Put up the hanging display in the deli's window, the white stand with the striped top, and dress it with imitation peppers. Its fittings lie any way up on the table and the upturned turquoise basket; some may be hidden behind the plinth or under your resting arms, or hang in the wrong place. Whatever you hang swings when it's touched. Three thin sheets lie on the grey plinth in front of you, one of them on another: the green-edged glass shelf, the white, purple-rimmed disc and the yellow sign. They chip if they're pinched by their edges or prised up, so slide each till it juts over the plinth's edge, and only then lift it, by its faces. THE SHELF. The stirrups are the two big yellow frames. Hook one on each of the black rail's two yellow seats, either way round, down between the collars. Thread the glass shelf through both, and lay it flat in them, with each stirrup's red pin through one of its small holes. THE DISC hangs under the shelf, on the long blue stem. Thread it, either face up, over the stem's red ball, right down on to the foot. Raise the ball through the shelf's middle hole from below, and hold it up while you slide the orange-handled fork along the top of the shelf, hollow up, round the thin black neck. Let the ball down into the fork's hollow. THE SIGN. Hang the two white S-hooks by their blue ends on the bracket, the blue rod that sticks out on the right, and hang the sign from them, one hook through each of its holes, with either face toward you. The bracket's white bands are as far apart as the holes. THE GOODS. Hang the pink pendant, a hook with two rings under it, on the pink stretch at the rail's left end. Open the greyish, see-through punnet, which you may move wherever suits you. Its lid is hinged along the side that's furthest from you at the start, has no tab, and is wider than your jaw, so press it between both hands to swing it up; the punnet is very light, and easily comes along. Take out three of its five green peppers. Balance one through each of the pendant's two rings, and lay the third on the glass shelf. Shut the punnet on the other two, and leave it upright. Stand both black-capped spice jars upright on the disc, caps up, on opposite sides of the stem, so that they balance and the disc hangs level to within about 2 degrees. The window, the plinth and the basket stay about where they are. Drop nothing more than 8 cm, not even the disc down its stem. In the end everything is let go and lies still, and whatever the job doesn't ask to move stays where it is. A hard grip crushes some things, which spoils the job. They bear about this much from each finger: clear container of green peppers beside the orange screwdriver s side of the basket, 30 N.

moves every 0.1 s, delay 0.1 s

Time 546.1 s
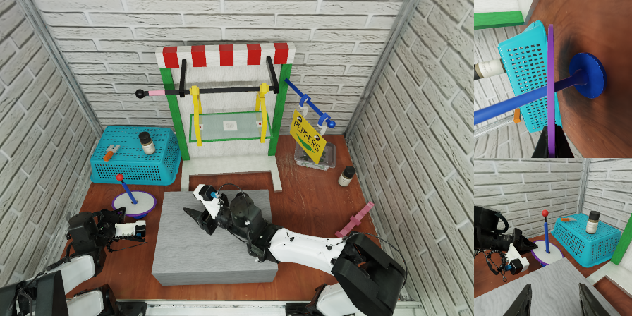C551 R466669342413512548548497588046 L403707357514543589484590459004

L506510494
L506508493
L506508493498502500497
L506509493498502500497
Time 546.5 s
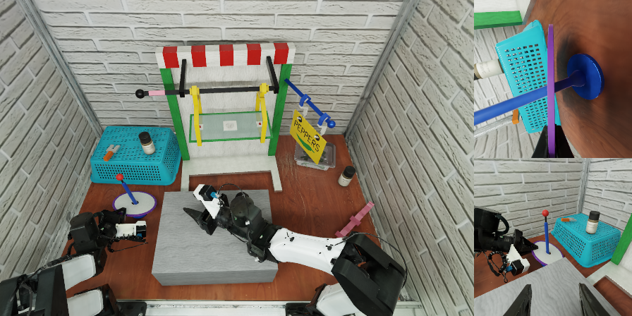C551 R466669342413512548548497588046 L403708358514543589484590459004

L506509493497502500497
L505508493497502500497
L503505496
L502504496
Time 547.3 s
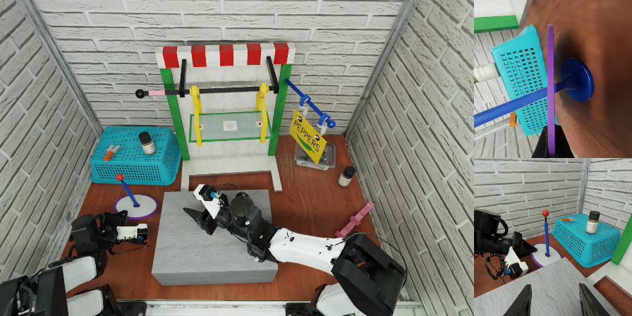C551 R466669342413512548548497588046 L404710356515545588482589458004

hold
hold
L501500500500501499514
L501500500500501499513
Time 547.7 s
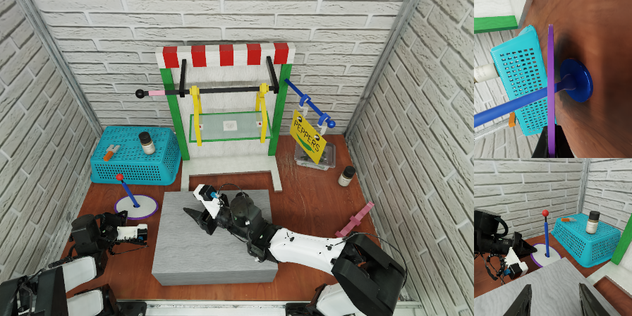C551 R466669342413512548548497588046 L404710356515545588482589457005

L501501500500501499510
hold
hold
hold
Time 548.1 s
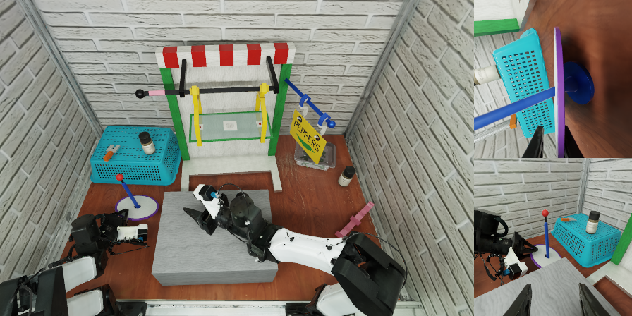C551 R466669342413512548548497588046 L405710356517545588482589458016

L499500498
L499499497
L499498495
L498499494
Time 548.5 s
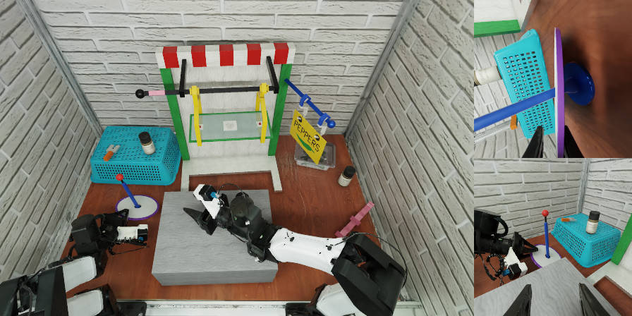C551 R466669342413512548548497588046 L405709356517544588482589459016

L498500492
L498502491
L498503491497499500500
L498504491497499500500
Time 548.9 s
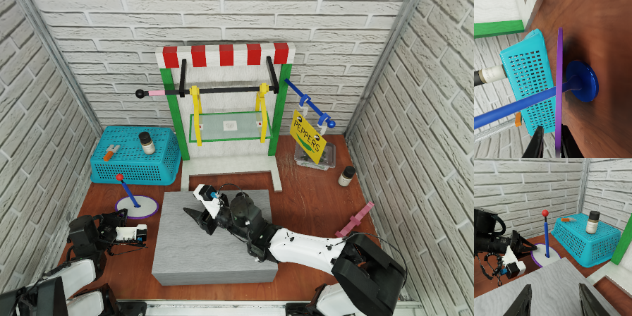C551 R466669342413512548548497588046 L405707355517543589482590460016

L498505490497499500500
L498505490497499500500
L498504490497499500500
L498504491497499499500
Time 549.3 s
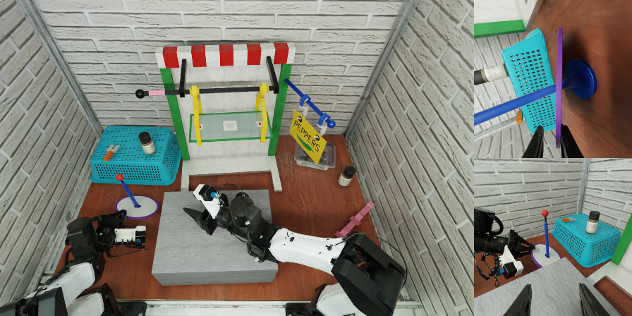C551 R466669342413512548548497588046 L404706353517542589481590461016

L498505491496499499500
L498506491496499499500
L497505490496499499500
L496503490497499500500
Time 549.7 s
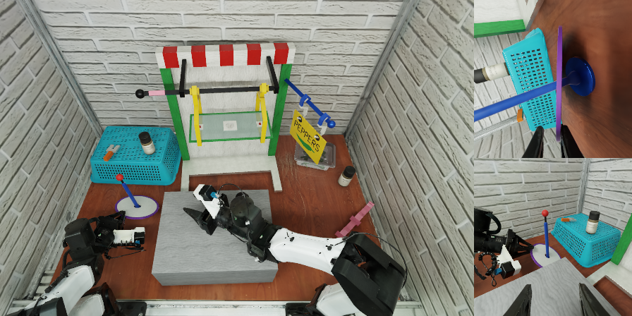C551 R466669342413512548548497588046 L404705352517543589482590460016

L494503490497499500500
L494503491497500500500
L495504492496500499500
L498506493495500499500
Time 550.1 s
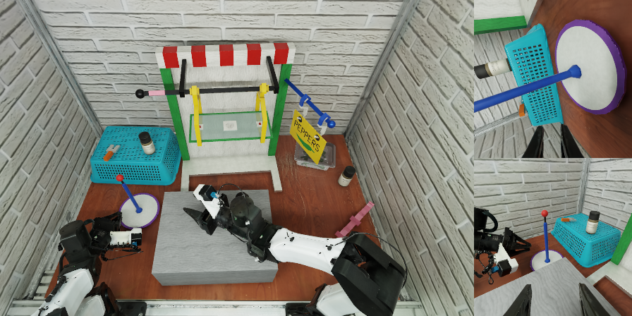C551 R466669342413512548548497588046 L402704350515542590481590461016

L500506495496500499500
L499504496497500499500
L499504497497499499500
L499504497497499499500
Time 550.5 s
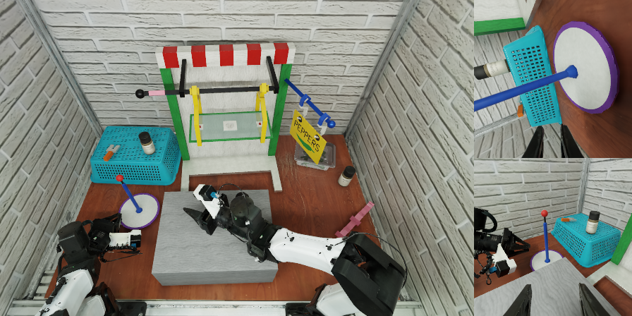C551 R466669342413513548548497588046 L402705350516543589481590460016

L499503498497499499500
L499502499
hold
L498498501
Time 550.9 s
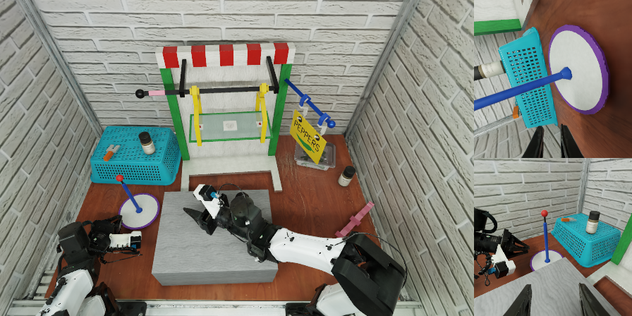C551 R466669342413513548548497588046 L402706349517545588483589458016

L497498501
L498498501
L498499501
hold
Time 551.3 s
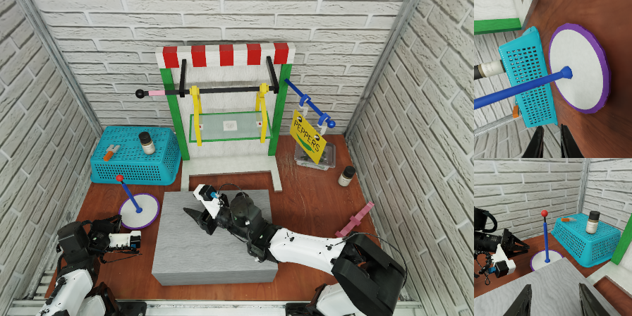C551 R466669342413513548548497588046 L402706349517545588483589458016

hold
L493488506498495494515
L487477512496491488515
L482468516494487482515
L482471514491486478507
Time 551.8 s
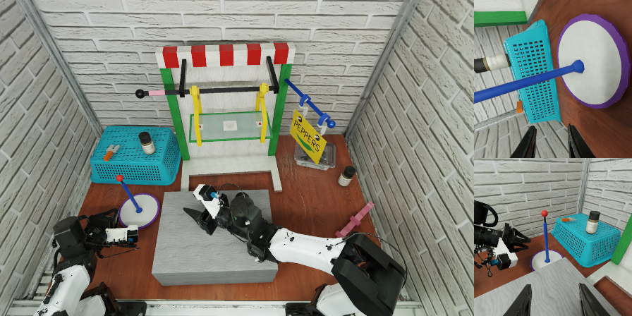C551 R466669342413513548548497588046 L399699352514544589488590458032

L485480509488485476500
L487484507486485474500
L488485507486485474500
L487485508486484474500
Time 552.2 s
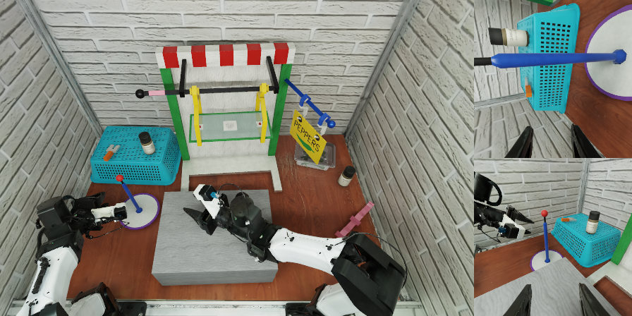C551 R466669342413513548548497588046 L392687358511546588511587453037

L487488509486483474500
L488490509486483474500
L489494512487483474500
L489497514487482475500
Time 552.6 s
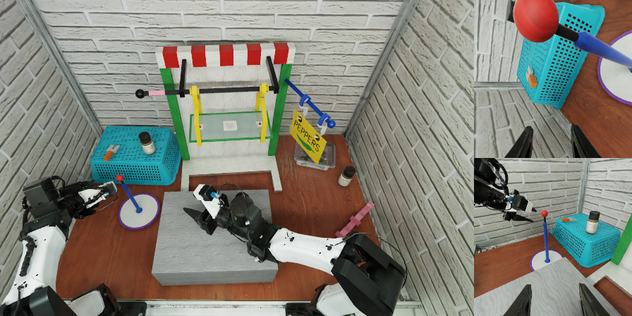C551 R466669342413513548548497588046 L387679363509552585536578448037

L490501517487481476500
L492503520487481477500
L492506523487481477500
L495508526487481478500
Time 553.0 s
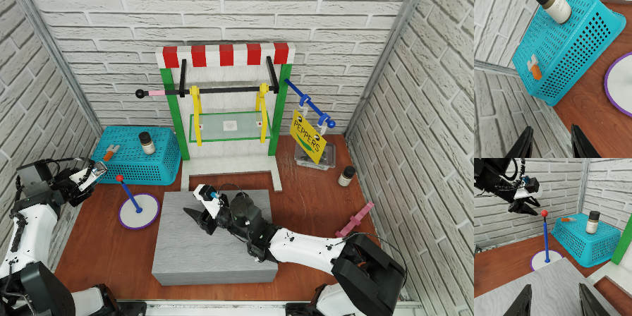C551 R466669342413513548548497588046 L382676370505559580560563450037

L495510527487481478500
L495511528487481479500
L495512528487481479500
L496514528487480479500
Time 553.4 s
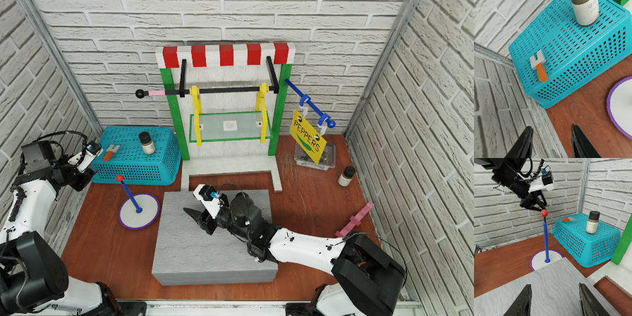C551 R466669342413513548548497588046 L379677381504567574580542458037

L498516528487480479500
L499518528487481479500
L499520529487481480500
L500521527488482481500
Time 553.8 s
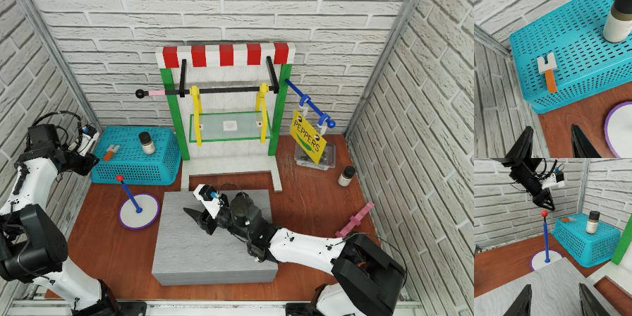C551 R466669342413513548548497588046 L376679391503573569592525469037

L503520518489486484500
L505520513490489487500
L505519511492491490500
L505518511493493491500
